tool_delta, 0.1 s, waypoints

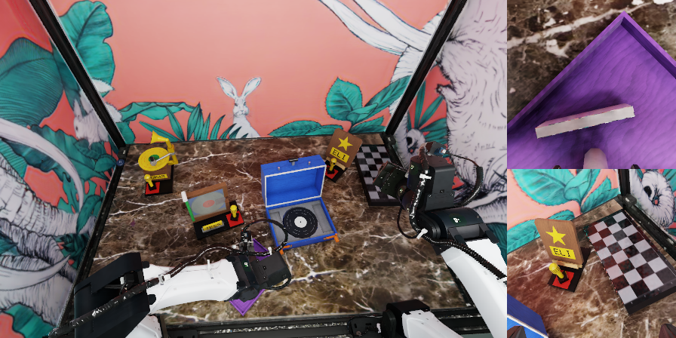R 361 538 415, 23 48 85, 90 23 -37, 77. L -24 781 257, -2 88 47, 100 -1 5, 41. Camera 827, -1 78 63, 100 1 0

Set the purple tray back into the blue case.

R499500499500500500501 L499500499500500501459
